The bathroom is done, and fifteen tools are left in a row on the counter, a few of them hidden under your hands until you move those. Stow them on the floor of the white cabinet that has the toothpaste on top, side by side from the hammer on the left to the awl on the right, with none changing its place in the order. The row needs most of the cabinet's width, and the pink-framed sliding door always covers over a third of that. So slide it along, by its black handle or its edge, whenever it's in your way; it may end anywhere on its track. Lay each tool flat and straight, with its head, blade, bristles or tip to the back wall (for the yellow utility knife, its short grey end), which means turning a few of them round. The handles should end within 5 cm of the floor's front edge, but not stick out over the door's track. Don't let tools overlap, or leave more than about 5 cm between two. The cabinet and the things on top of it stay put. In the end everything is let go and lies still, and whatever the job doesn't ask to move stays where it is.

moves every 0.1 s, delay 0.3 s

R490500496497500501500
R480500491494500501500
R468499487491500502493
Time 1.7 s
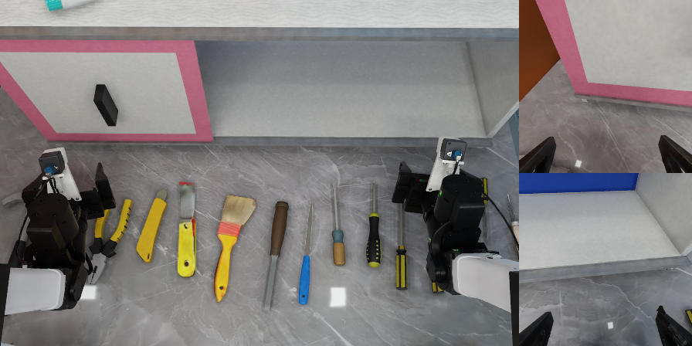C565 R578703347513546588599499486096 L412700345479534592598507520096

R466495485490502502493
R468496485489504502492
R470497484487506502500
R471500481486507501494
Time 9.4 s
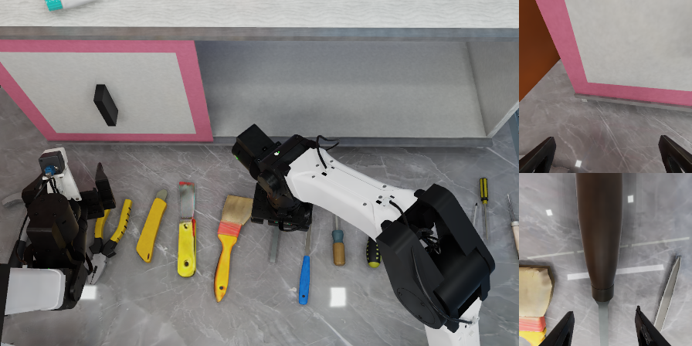C565 R507714326496600503599504484057 L412700345479534592598507520096

R511508511492497493500
R508508505494497495500
R505506505497498497500
R502504508
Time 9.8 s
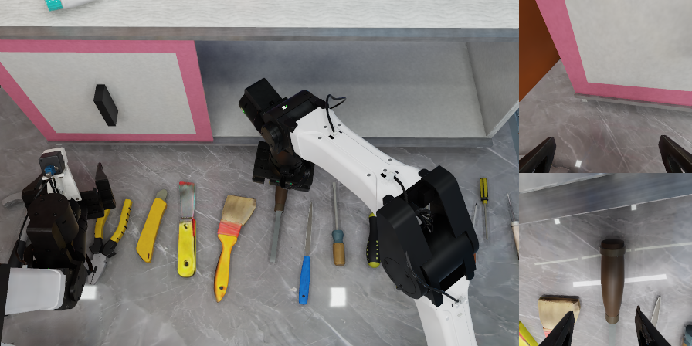C565 R508710341496600504599505483057 L412700345479534592598507520096

R502508508
R501508506
R499507505
R498507506
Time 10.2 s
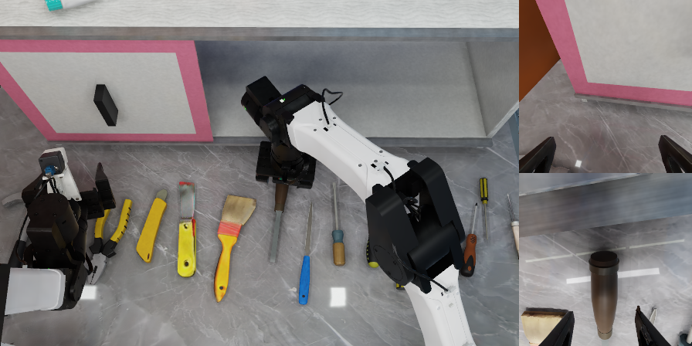C565 R510713342499600499599501485057 L412700345479534592598507520096

R498508504
R498509502
R498511501
R498510500
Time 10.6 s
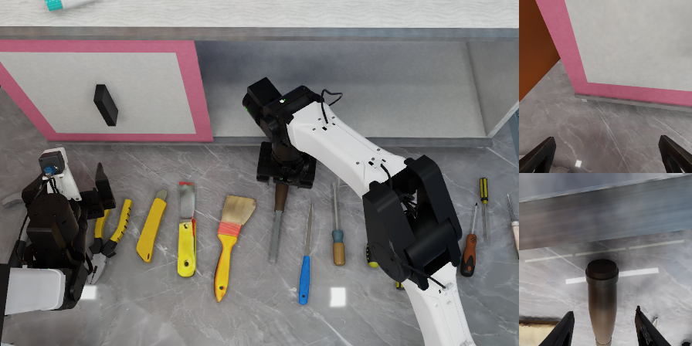C565 R510715343499600500599501485057 L412700345479534592598507520096

R498508500
R498505500
R498503500
R499502499
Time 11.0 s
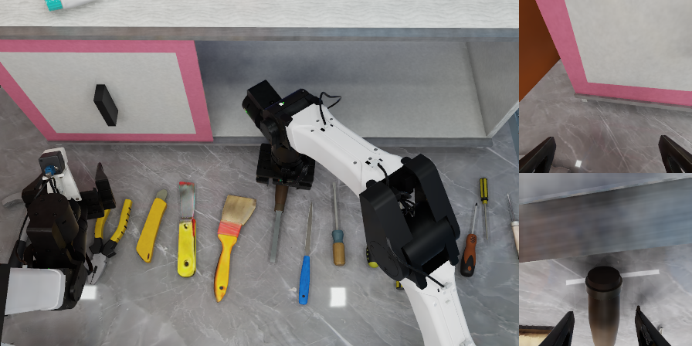C565 R510718344499600500599501485057 L412700345479534592598507520096

R499502499
R499502499
hold
hold
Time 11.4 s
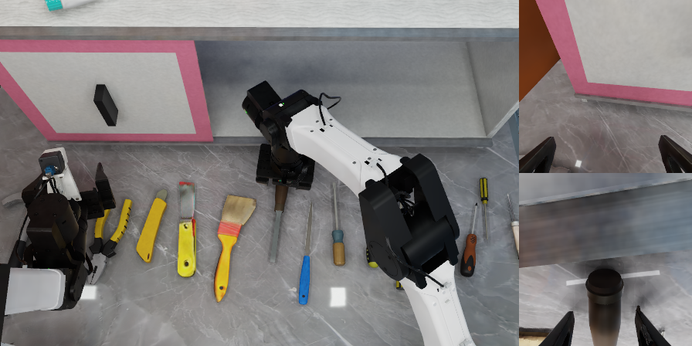C565 R510718344499600500599501485057 L412700345479534592598507520096

hold
hold
hold
R500499501500500500460
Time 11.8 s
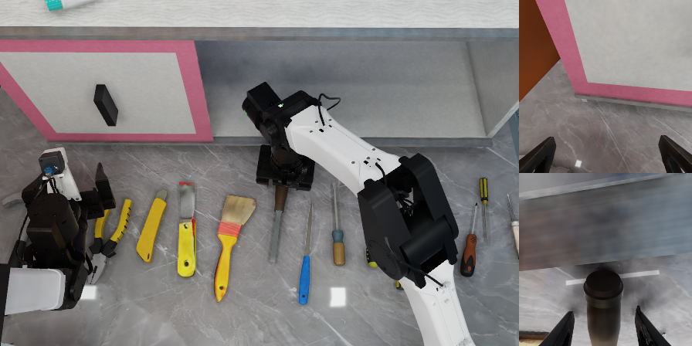C565 R510719344499600500599501485057 L412700345479534592598507520096

R500499501500500500460
R500499501500500500471
R500499500500500500484
R500499500500500500484
R500499500501500500484
